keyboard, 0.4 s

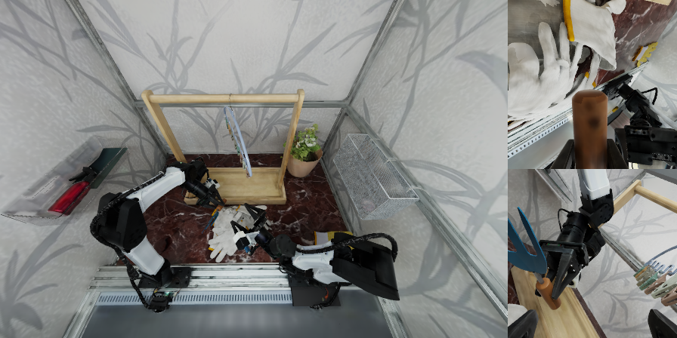R -50 558 227, -74 -21 64, 55 -73 40, 92. L -150 629 301, 70 65 -30, 72 -66 24, 23. Camera 798, 0 77 63, 100 0 0

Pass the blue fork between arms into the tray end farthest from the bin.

R> a16 r7 s10 i3 q2 l1 L> d31 r19 k3 e3 l7 x23
